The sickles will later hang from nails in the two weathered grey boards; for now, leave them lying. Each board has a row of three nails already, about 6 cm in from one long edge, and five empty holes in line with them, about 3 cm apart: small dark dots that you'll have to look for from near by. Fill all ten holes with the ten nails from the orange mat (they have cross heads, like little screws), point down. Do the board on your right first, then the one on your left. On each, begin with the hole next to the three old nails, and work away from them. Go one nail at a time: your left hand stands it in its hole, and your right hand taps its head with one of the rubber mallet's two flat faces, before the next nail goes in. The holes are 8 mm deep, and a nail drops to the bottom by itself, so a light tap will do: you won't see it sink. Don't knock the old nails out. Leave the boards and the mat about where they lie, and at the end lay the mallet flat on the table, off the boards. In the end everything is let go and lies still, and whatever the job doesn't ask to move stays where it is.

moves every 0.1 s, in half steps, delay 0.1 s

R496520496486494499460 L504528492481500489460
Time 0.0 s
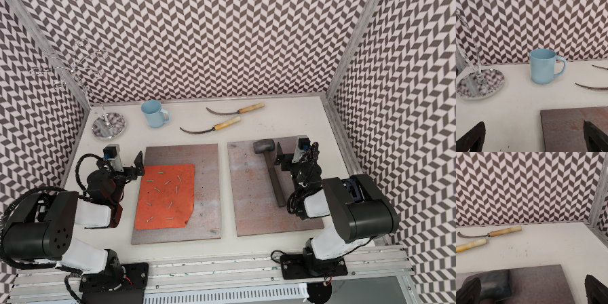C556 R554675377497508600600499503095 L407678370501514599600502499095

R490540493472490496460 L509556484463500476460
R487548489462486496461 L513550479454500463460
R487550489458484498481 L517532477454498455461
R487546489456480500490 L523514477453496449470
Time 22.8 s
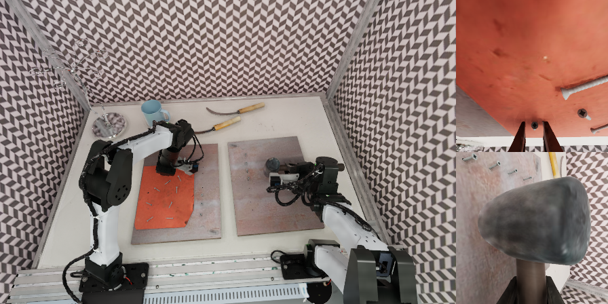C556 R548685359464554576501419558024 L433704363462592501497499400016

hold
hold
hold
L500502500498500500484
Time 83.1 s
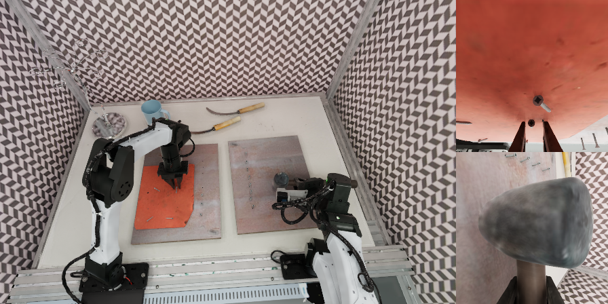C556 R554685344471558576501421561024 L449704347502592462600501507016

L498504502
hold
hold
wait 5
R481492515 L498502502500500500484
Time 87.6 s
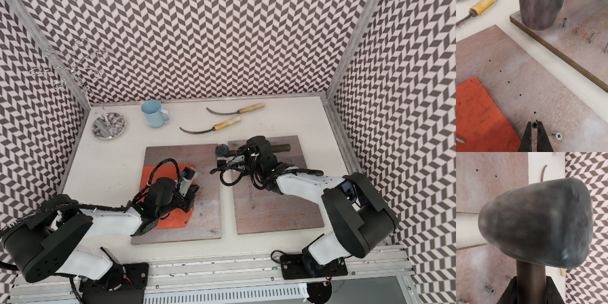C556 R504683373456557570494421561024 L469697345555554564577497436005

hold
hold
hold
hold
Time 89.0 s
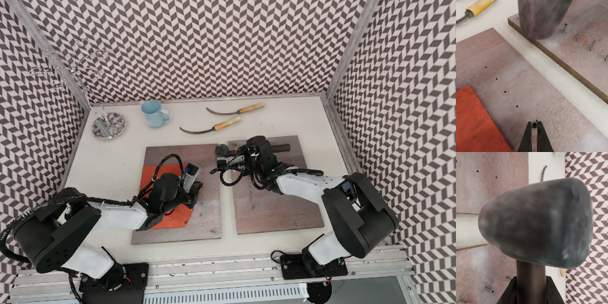C556 R504683373455556569494421561024 L472697348555555563578494437005

L498514504494496502496
L498514502494496502496
L496512500
L496508500
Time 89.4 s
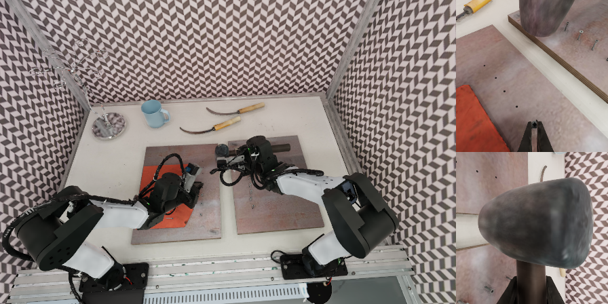C556 R504682373455556570494421561024 L472699348555556562578492438005

L498504500
hold
hold
hold
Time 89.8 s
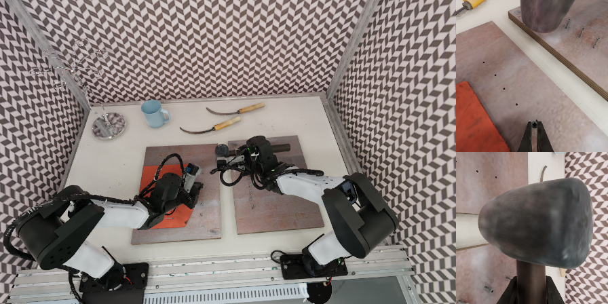C556 R504682373455556570494421561024 L472699348554557562578492439005

hold
L500502502502502502496
L500504502
L500506502
L502504502502502502496
L504500502
L502502502
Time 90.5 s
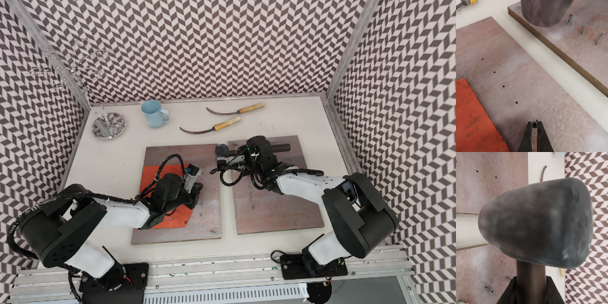C556 R504682373455556570494421561024 L472701348554558561578492439005

L502504502502502502496
L500506502
L500508500500502504496
L500508500
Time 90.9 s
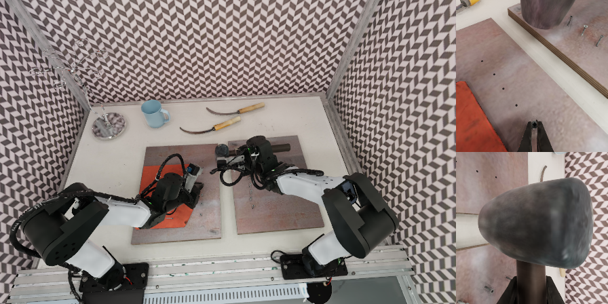C556 R504682373455556570494421561024 L473701349554558561578492439005

L500510500
L500512500
L500508500
hold
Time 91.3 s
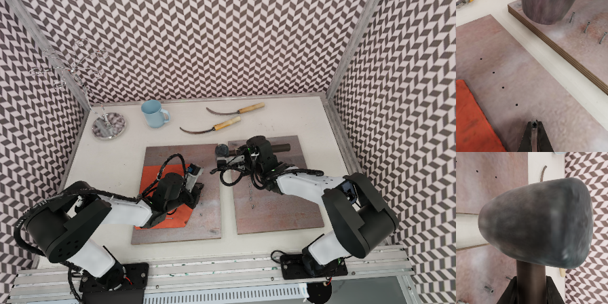C556 R504682373455556570494421561024 L472702349553559561579492439005

hold
hold
L500498500500502502514
L500498500500502502512
L500498500500502502509
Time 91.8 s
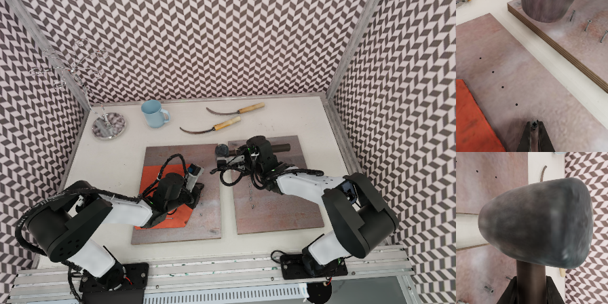C556 R504682373455556570494421561024 L472703349553559561578493438016

hold
hold
hold
hold
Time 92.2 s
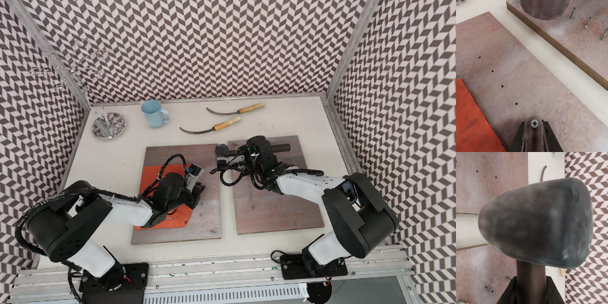C556 R504682373455556570494421561024 L472703349553560560578494438016

L500496500
L493474490
L485452481
L464432458498502504500
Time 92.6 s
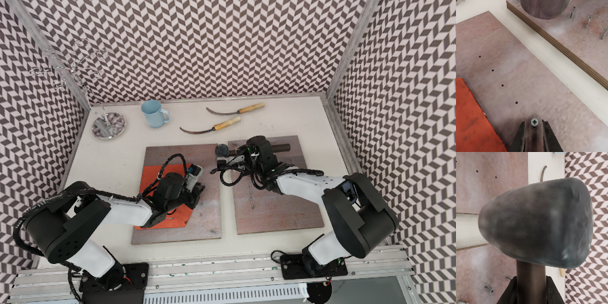C556 R504682373455556570494421561024 L472699348553559561578494438016

L443436437493504512500
R477502483500494500490 L425460414483504523500
R454502467500486498490 L413490401474506533500
R423502442500476498490 L413518411454498536500
